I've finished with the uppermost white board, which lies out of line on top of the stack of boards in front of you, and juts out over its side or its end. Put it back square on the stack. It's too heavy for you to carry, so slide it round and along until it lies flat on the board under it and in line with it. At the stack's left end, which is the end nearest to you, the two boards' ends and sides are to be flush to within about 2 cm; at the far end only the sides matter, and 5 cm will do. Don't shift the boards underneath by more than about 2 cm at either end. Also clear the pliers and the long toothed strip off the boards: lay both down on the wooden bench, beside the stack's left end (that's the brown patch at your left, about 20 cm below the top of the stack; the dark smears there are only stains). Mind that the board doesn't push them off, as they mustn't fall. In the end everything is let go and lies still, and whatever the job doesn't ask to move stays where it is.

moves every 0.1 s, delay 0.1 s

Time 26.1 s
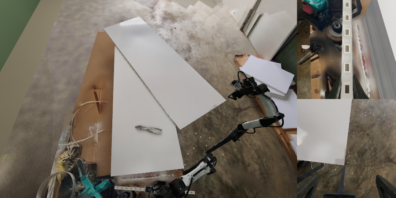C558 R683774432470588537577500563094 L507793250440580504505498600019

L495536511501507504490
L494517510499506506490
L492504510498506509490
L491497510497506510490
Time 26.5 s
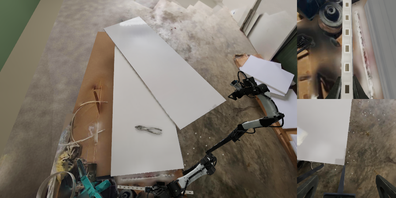C558 R683774432470588537577500563094 L508811251444582508506495600019

L494499513498506508490
L495496513498506507490
L495491512498505508490
L496489512498505508490
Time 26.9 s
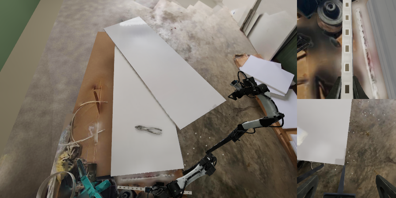C558 R683774432470588537577500563094 L508817251443582507506496600019

L497489513499505507490
L496488513499505506490
L496488513499505506490
L497489514499505506490
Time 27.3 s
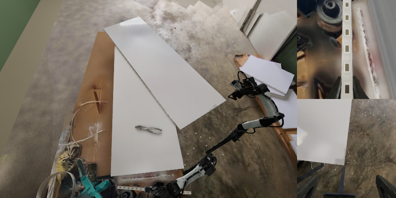C558 R683774432470588537577500563094 L507819251442581506506496600019

L498489514500505505490
L498486514500505505490
L497483514499505506490
L497483514499505505490
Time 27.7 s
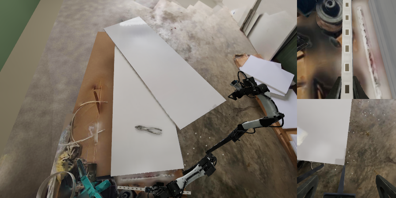C558 R683774432470588537577500563094 L507820250441581506506497600019

L498484514500505505490
L498483514500505505490
L498483514500505505490
L498483514500505505490
L498483514500505505490
L498483514500505505490
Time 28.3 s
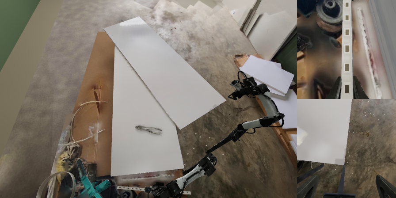C558 R683774432470588537577500563094 L507821250441580506506497600019

L498484513500505504490
L498488510500504503490
L499495506500503502490
L500500503
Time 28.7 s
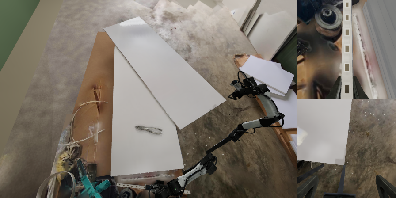C558 R683774432470588537577500563094 L507816253438578508509497600019

L500501502
hold
hold
hold
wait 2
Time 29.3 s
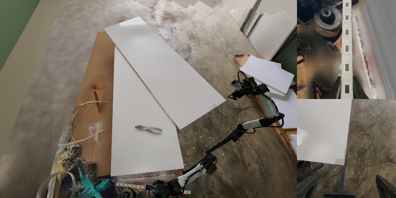C558 R683774432470588537577500563094 L506816254438578508510497599019

hold
hold
hold
L500508501
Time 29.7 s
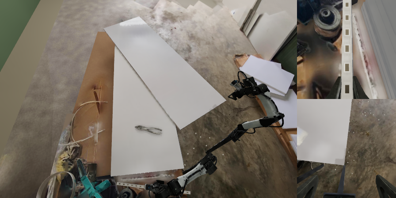C558 R683774432470588537577500563094 L506816254438578509511497599019

L500516502
L500530503
L498538503
L496542502
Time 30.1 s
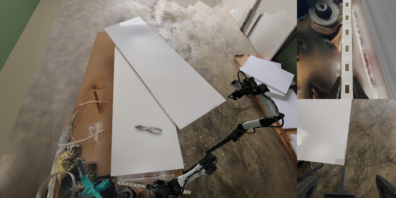C558 R683774432470588537577500563094 L508822255439578509511497599019

L494545501
L493549500
L493549499
L494550498
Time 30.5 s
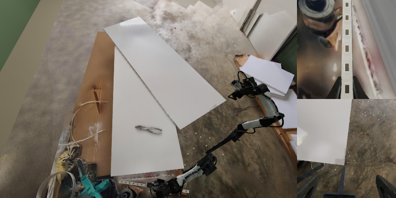C558 R683774432470588537577500563094 L508830257437577509512499599019

L496548498501498498490
L497542498
L498538498501498497490
L498534498501498497490
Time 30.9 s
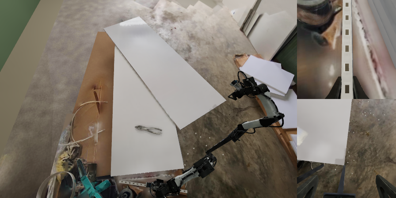C558 R683774432470588537577500563094 L507840257436576509513499599019

L499533498501498496490
L502532499502498496490
L503531499502498495490
L504529500502498495526
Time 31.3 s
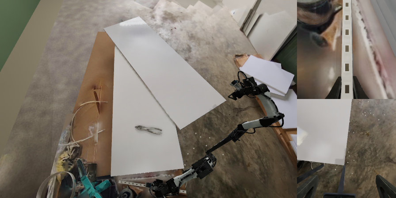C558 R683774432470588537577500563094 L506843256435575508513500599019

L503527499502498495526
L504526499502498495522
L505527500503498494500
L505528501503498494500
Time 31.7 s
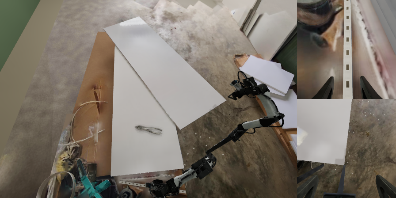C558 R683774432470588537577500563094 L505843256434574508513501599043

L506528501503498494500
L506521501503498493500
L506513501503498493500
L506494501503498493500
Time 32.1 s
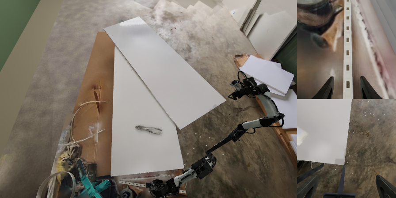C558 R683774432470588537577500563094 L505843256433574508513501599043

L507475501503498493500
L507451499503498495500
L507431497502498497500
L510424497502499497500
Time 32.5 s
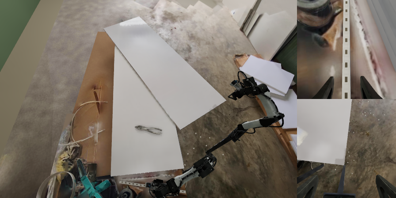C558 R683774432470588537577500563094 L506835256435576509513500599043

L516429498503499495500
L521437500504500493500
L525442500505500491500
L525445500505499491500
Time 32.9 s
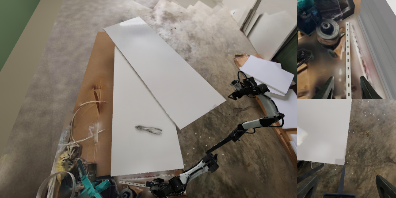C558 R683774432470588537577500563094 L505811256432572508514503599043

L525445502505499491500
L523461517505499491532
L519476530506499492532
L517496531506499491517
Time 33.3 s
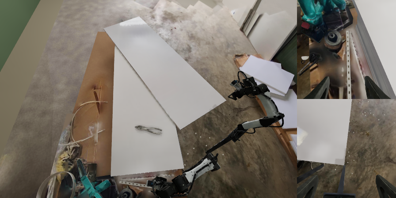C558 R683774432470588537577500563094 L508788257431572508515503599066

L510504537505498491500
L506508538504497492500
L505512541504495492500
L505511526503494493500
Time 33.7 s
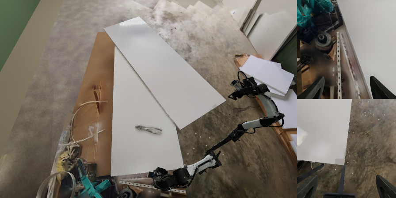C558 R683774432470588537577500563094 L509785268433573513520501598074

L502509523502493495500
L499507523501493496500
L497507530500493497500
L496504523500494498500
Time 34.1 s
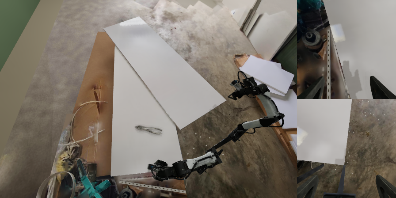C558 R683774432470588537577500563094 L509787283437576516521497598074

L495503522500493499500
L494503522499492499500
L494504529499492499500
L495503522499493499500
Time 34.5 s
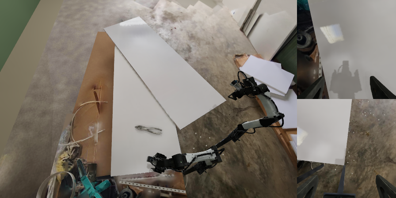C558 R683774432470588537577500563094 L509787292437576517522496598074

L494503521499493499500
L493502521499492500500
L492503527499492500500
L494503522499493500500
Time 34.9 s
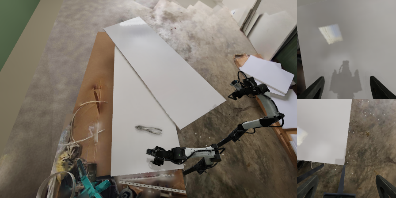C558 R683774432470588537577500563094 L507787306437576517523497597074

L493504521499492499500
L492505521499491499500
L490505528499492499500
L489505522499493500500
